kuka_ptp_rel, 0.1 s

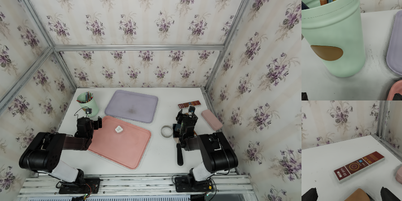R joints 8 90 20 57 24 9, 388 -313 141, 95 -27 -17, -29 -95 -9, 68. L joints -5 91 21 47 -17 6, 384 323 92, 90 22 -37, 16 -97 -20, 90. Camera -138 -63 878, 65 -2 -76, -2 -100 1

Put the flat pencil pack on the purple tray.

R: PTP_REL {A1 1.21, A2 2.03, A3 5.32, A4 -7.56, A5 3.17, A6 4.19}
R: GRIP(68.1)
